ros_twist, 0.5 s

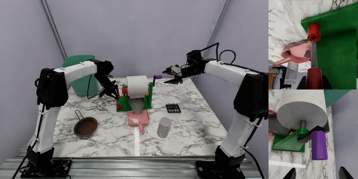R 426 -192 237, 29 81 -51, 81 7 58, 59. L 368 110 124, -12 -53 -84, 98 -19 -2, 20. Camera -176 7 636, 77 -1 -64, 0 -100 1

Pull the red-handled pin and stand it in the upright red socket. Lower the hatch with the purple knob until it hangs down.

right_twist: {linear: {x: 0.002, y: 0.003, z: 0.000}, angular: {x: 0.00, y: 0.00, z: 0.00}}
right_gripper: {position: 0.060}
left_twist: {linear: {x: -0.001, y: 0.000, z: -0.002}, angular: {x: 0.00, y: 0.00, z: 0.00}}
left_gripper: {position: 0.000}
